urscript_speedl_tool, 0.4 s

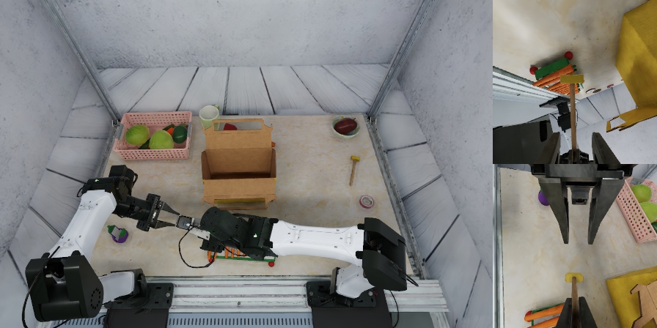R -147 758 290, -69 62 38, 24 -30 92, 6. L -231 786 328, 72 69 2, 27 -32 91, 30. Camera 950, -1 83 55, 100 2 0

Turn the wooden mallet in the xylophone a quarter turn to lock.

speedl(in_tool([-0.084, 0.018, -0.091, 0.24, -0.33, -0.06]), a=5) # right
rq_move(255) # right
speedl(in_tool([0.000, 0.001, 0.001, -0.01, 0.00, 0.00]), a=5) # left
rq_move(172) # left
